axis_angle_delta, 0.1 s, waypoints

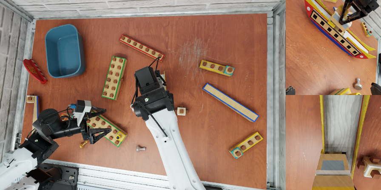R 336 -141 93, 2 2 -100, 15 -99 -2, 31. L 264 60 112, 27 -86 -43, -67 -49 56, 93. Camera 318 -181 696, 9 17 -98, 7 -98 -17

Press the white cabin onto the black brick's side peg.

right position: -0.6 -0.2 -0.9; rotation: -0.30 0.85 -0.43 1.8; gripper: 0.0
left position: 0.0 0.0 0.1; rotation: 0.56 0.02 0.83 1.0
